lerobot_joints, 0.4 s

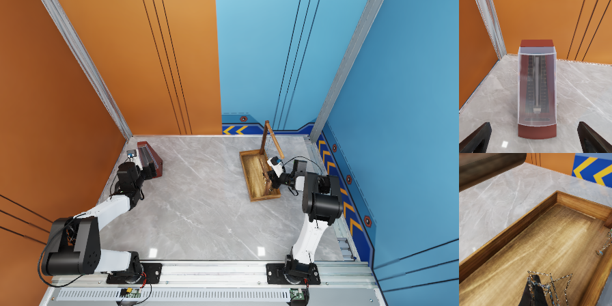R joints -11 113 54 11 -56 -37, 430 -244 49, 52 74 -42, 79 -61 -10, 1. L joints 1 80 36 23 -9 -3, 415 346 157, 91 19 -36, 20 -98 -1, 92. Camera -125 -70 881, 64 1 -77, 0 -100 -1
{"right_j1.pos": -10.7, "right_j2.pos": 113.0, "right_j3.pos": 54.4, "right_j4.pos": 10.9, "right_j5.pos": -55.8, "right_j6.pos": -36.6, "right_grip.pos": 1, "left_j1.pos": 1.4, "left_j2.pos": 80.1, "left_j3.pos": 35.8, "left_j4.pos": 22.9, "left_j5.pos": -9.2, "left_j6.pos": -2.8, "left_grip.pos": 99}

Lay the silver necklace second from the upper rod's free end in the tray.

{"right_j1.pos": -10.2, "right_j2.pos": 113.1, "right_j3.pos": 55.1, "right_j4.pos": 12.2, "right_j5.pos": -55.4, "right_j6.pos": -36.6, "right_grip.pos": 0, "left_j1.pos": 1.4, "left_j2.pos": 80.1, "left_j3.pos": 35.8, "left_j4.pos": 22.9, "left_j5.pos": -9.2, "left_j6.pos": -2.8, "left_grip.pos": 100}
